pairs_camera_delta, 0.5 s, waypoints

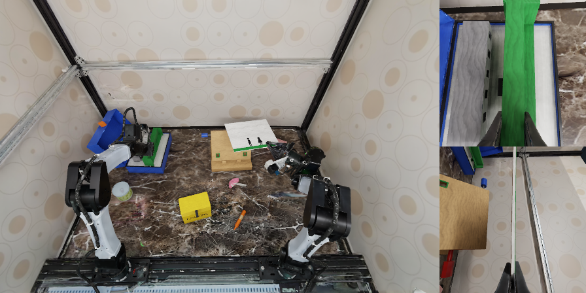R 205 -9 842, -78 -52 36, 7 -64 -77, 4. L -359 12 1020, 2 2 100, 100 4 -2, 22. Camera 897, 0 -64 -77

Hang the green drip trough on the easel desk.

R: position x=+0 y=+0 z=+0 grip=-4 | L: position x=+0 y=-7 z=-9 grip=-9
